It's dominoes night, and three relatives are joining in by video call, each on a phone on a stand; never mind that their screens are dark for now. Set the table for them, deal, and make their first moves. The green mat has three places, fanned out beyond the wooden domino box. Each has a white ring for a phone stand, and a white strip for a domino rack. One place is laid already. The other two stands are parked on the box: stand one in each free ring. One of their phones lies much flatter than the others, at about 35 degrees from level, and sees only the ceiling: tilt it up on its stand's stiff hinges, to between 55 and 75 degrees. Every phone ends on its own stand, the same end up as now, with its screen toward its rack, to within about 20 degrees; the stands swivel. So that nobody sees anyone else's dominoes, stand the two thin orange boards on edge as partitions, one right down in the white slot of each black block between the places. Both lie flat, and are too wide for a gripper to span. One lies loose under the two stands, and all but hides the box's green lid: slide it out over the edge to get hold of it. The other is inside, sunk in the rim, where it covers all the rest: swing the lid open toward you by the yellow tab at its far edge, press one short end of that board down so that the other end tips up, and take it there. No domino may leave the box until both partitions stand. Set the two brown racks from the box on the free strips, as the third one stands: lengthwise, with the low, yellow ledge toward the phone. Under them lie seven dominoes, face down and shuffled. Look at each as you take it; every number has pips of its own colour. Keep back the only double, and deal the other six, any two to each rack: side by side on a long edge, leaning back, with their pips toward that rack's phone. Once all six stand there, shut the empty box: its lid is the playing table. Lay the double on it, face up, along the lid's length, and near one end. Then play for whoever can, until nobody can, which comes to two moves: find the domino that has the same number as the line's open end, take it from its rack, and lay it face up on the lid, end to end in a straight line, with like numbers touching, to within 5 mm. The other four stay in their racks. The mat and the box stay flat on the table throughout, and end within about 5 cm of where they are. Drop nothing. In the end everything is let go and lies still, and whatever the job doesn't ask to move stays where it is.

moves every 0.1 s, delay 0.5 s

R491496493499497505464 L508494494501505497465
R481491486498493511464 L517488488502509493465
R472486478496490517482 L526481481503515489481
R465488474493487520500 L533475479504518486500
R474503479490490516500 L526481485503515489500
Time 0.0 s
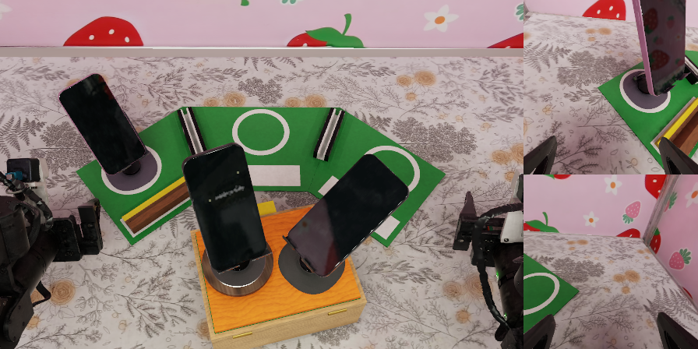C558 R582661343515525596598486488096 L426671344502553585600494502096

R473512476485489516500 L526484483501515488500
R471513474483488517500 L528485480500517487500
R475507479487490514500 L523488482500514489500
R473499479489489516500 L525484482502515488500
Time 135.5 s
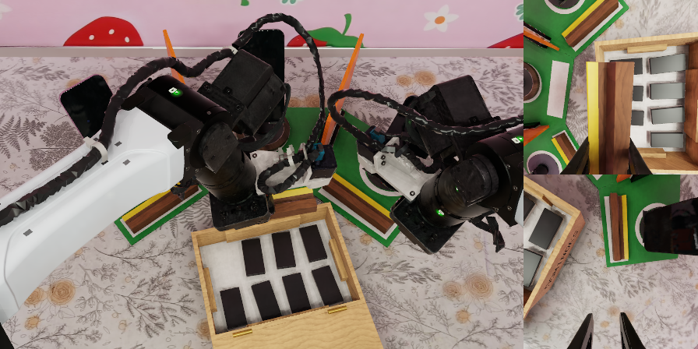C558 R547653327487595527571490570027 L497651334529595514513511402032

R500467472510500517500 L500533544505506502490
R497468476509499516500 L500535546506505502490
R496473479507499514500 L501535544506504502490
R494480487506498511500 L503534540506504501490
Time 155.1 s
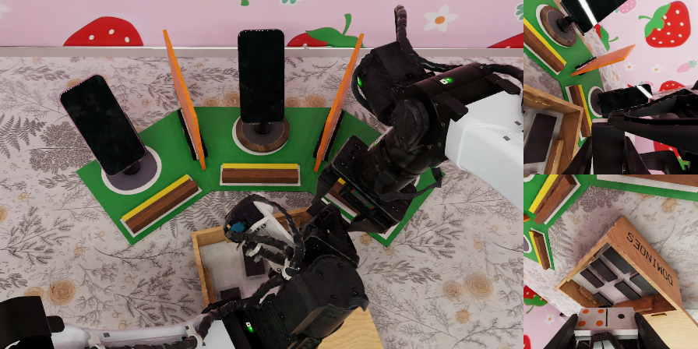C558 R520652331457590500576536446053 L519651330528531591550414514041

R520499537514507481490 L474499493484508515500
R522501536515508479490 L472508497481510518500
R522503534516508478490 L473509499480512519500
R520507531516509477490 L474505498480513519500
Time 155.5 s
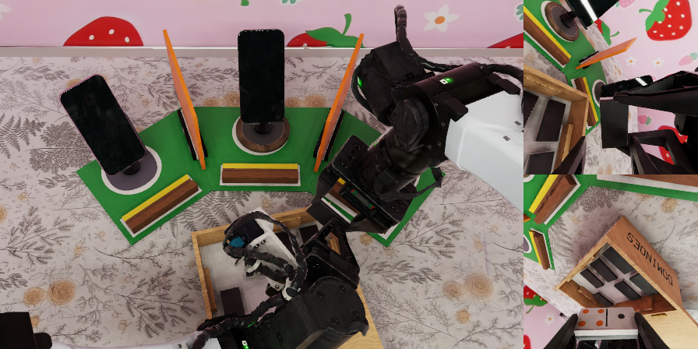C558 R521652333460592503576535446053 L517648323531535588554417514041

R518508532518509477490 L474502497480514519500
R515510533519510478490 L474501497479514519500
R514513534519510478490 L472501496479515519500
R513519533519511477490 L471501496479515519500
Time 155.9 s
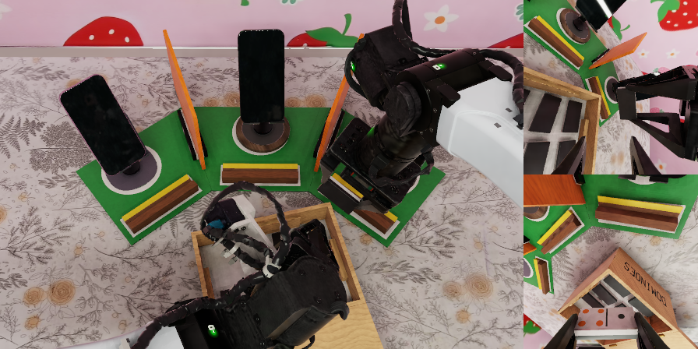C558 R525653341475596514578528445053 L510649323531551581565427521041

R512524532518511476490 L471502495479515519500
R510526531517511477490 L474502495479514519500
R509523530517510479490 L477506495479513519500
R509516527516509482490 L480511493481511517500
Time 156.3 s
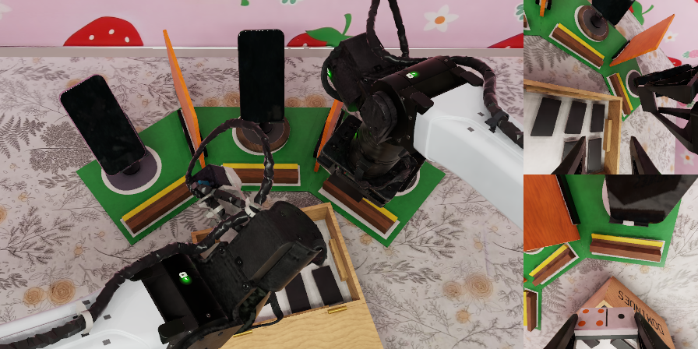C558 R528657347495596528580520443053 L503648326528569567578443525041

R508510524514508486490 L481511492483510515500
R506506521513507489490 L483509492484509513500
R505503519512506491490 L485505494487507511500
R503501517511504492490 L487503495488505510500
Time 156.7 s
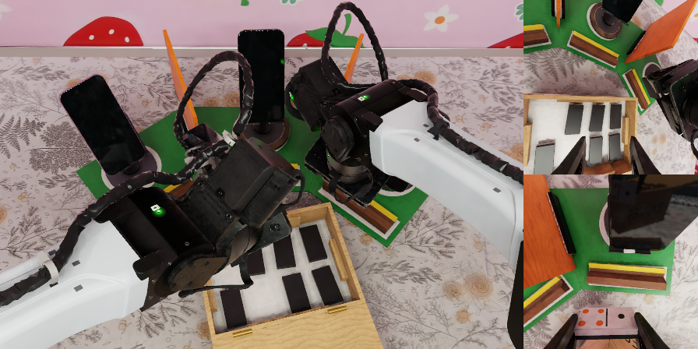C558 R529669354519590538579509439053 L497645329523583551589462523041

R502499515510504493490 L487504494489504509500
R502496513508503494490 L489503495491503506500
R502494512507503495490 L488503496490504508500
R502492511507502496490 L487501498489505509500
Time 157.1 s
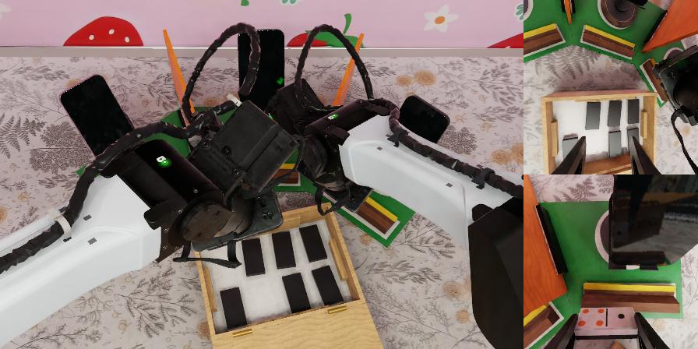C558 R530675358529586543577506436053 L493646329516590540595474519041

R503491509507502497490 L488500501487505511500
R503492508506502497490 L487502498488504510500
R503492507505502497490 L487504493490503508500
R503493506504501497490 L488505489492502505500
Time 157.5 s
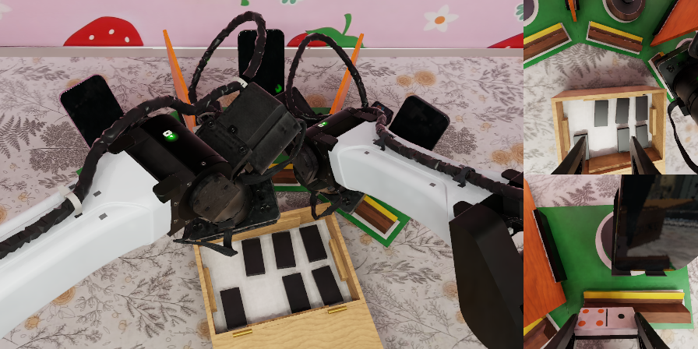C558 R530676359532584544576505435053 L492646330512593533597482516041

R501494505504501498490 L490503491493501503500
R500497503 L492502494495500502500
R500499502 L493502495496499502500
L495501497497499501500
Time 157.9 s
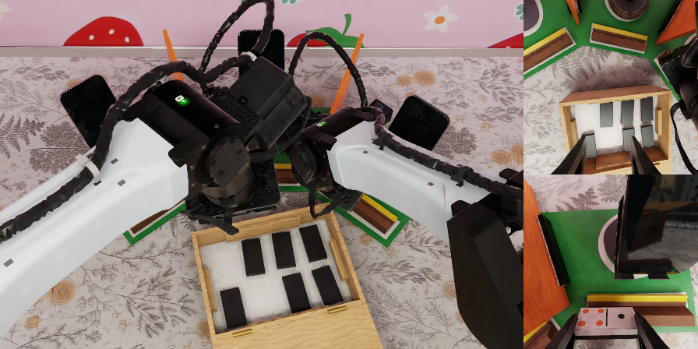C558 R530676360533583546576506435053 L491645332507596528598489513041

L498500498
hold
hold
hold
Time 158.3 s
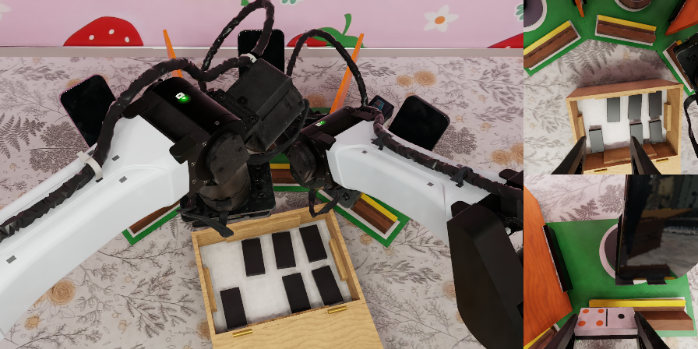C558 R530674361535580549575507434053 L489646330505597524599492513041

hold
hold
R499506498498500499490
R499511497497500499490
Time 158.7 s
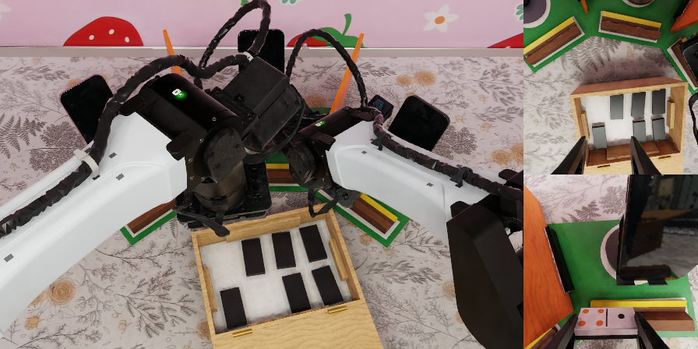C558 R530674361535580549575507434053 L489646329505597522599492513041

R499514496496499498490
R499511496496499498490
R499509496497499499490
R499508496497499499490
R499509496497499499490
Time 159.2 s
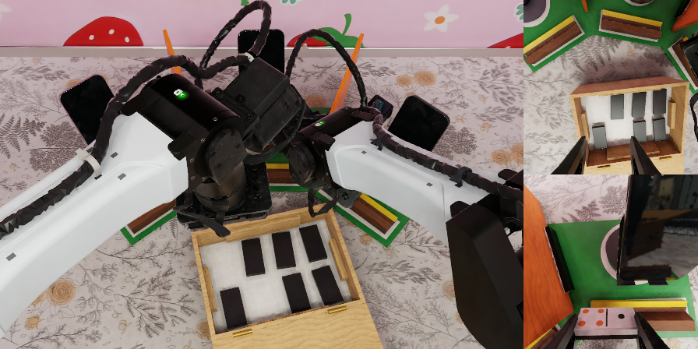C558 R530675362535580549575507434053 L489646329505597522599492513041

R499512495496499498490
R499512495496499498490
R498508496497499499490
R499507495497499500490
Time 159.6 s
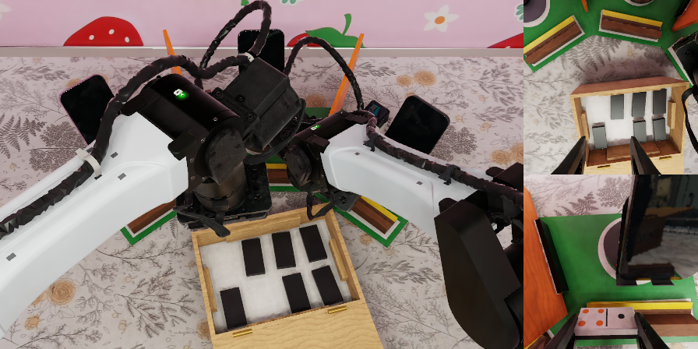C558 R531678361536581547575504434053 L489646329505597522599492513041

R499507495497499500490
R498507495497499500490
R499507494497499500490
R498507495497499500490
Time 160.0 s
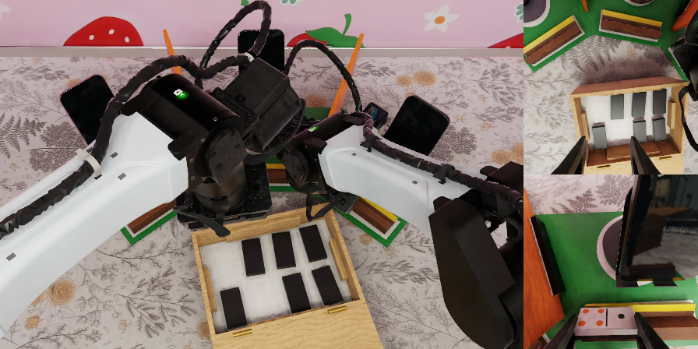C558 R531679362537580546575503434053 L489646329505597522599492513041

R499507495497499500490
R499507495497499500490
R499507495497499500490
R499506495
R499506495
R499500496495500504490
R499493497493499507490
R500495497492499508490
R501495497493499506490
R502496499495500503490
R502498500496500501490
R503500500
R503500500
R503500500
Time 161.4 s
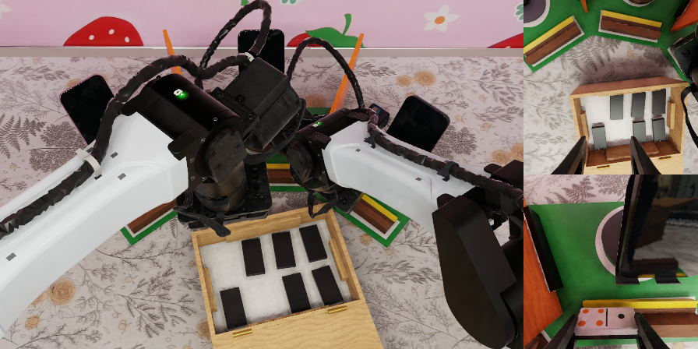C558 R530681360532586541575503434053 L489646329505597522599492513041

R503500500
R503500500
R503500500
R503500500
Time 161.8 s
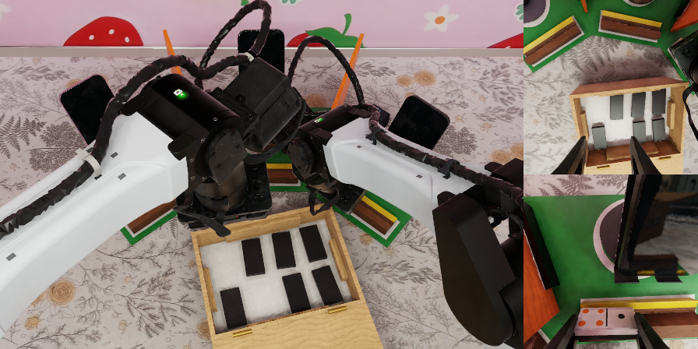C558 R530681360532586539576502434053 L489646329505597522599492513041

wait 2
R501499500499500500514
R501499500499500500511
R500487501502500502507
R498472505506500502500
R498458507509499503500
R498446507511498505500
R506440499512490505500
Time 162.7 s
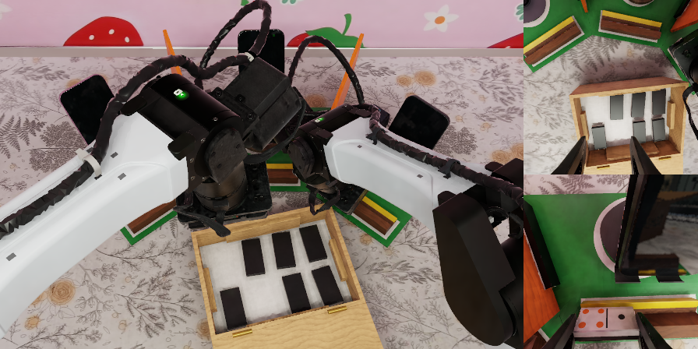C558 R530682360531588537576501435064 L489646329505597522599492513041

R514440490513483505500
R519446483512478504500
R517451487513475504500
R513454491514473504513
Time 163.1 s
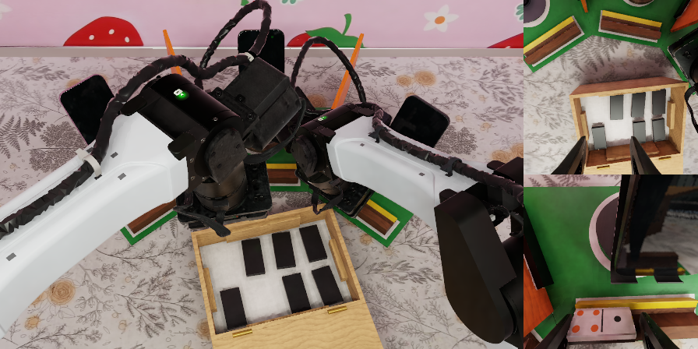C558 R530679359528589537577503436064 L489646329505597522599492513041

R509457490514472503513
R506457490514471503507 L507507500
R505456490514471502500 L514513500
R503457490514473502500 L525522499500500500496
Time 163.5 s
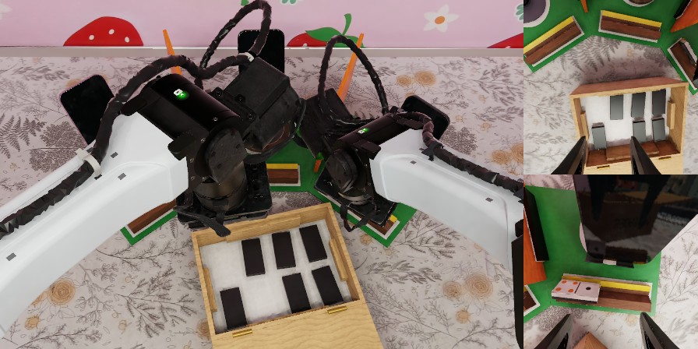C558 R537670348519589541587504451064 L489646329505597522599492513041

R502460490513474501500 L532530497
R500465494512479501500 L532528496
R500466493511480500500 L531528499
R500466490511479500500 L530528502
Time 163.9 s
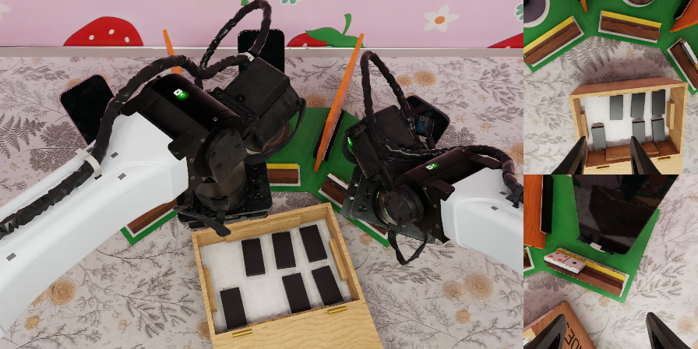C558 R543663338502588547598508480076 L490647330505597523599492514041

R501468489510482500500 L526524504
R503466484510480499500 L523524504
R504466479509477499500 L518523504
R507465473508474498500 L511515504
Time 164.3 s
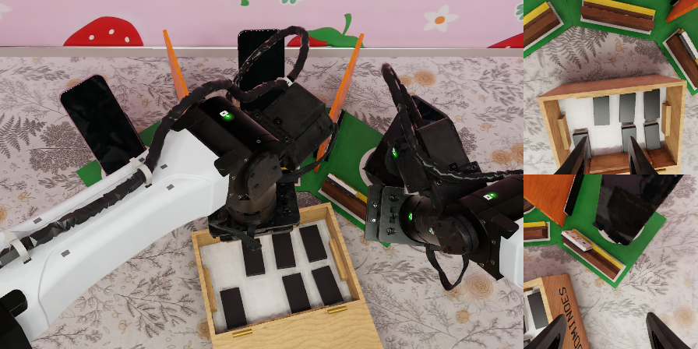C558 R544658333491586549600509504076 L500656329504598521599493513038

R508464469508473498500 L507510503
R504472479507480498500 L503505500
R504477479506481498500 L502505499
R505479481506483499500 L501505498
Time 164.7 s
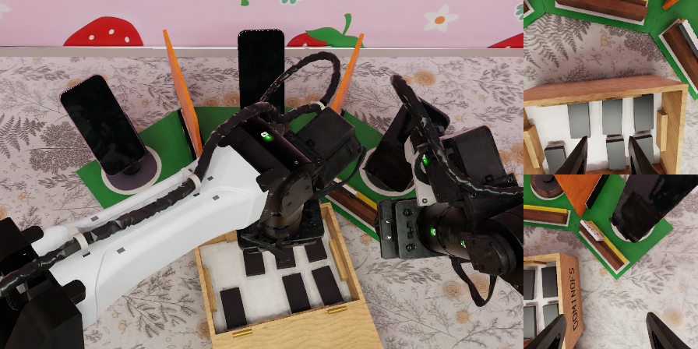C558 R546651326481585549597507525076 L506664330505598522599492514038

R507476481507484500500 L501505498
R505476486508487500500 L501505497
R503478488507488500500 L500504498
R502479492507490501500 L500503498
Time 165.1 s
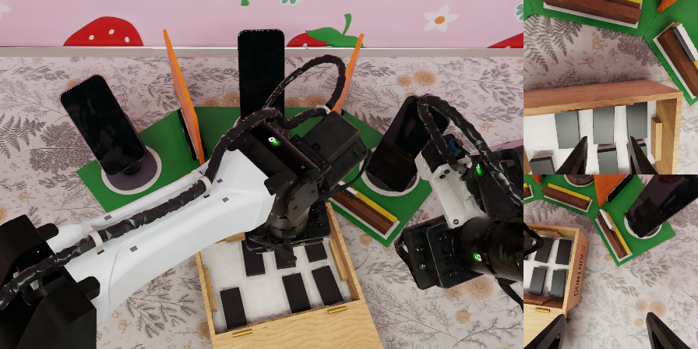C558 R547646318473585546590505543076 L507665331506597523599491514038

R502477494508491501500 L499502499
R502475496509492502500 L499502499
R501474498510493502500 L499502499
R502474499510494502500 L499502499
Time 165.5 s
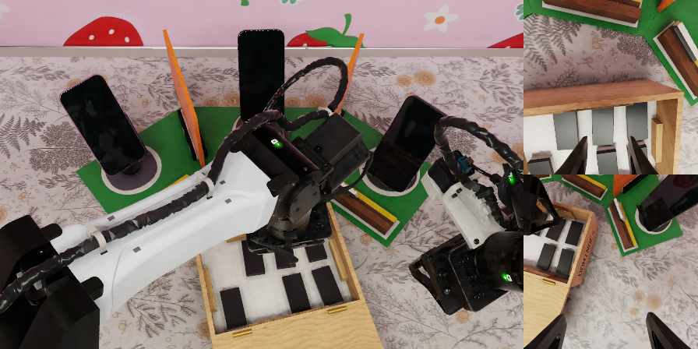C558 R550644312468586540583505556076 L507665330505597523599492514038

R501474499510494502500 L499502499
R501474501510495502500
R500476503510497502500
R499478505510498502500
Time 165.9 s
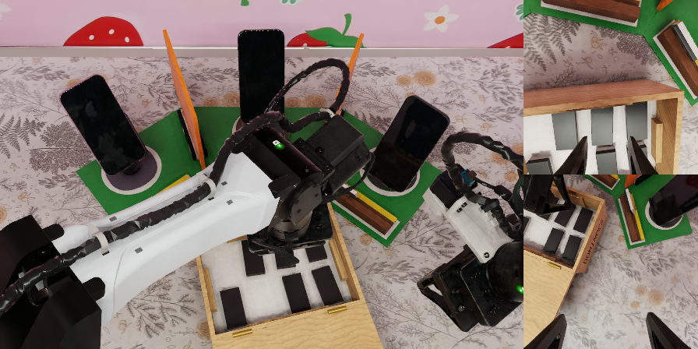C558 R551644308465587536578506562076 L507666330505597523599492514038

R499479506510499502500
R499479507510500502500
R499479507510501502500
R499481507509501502500
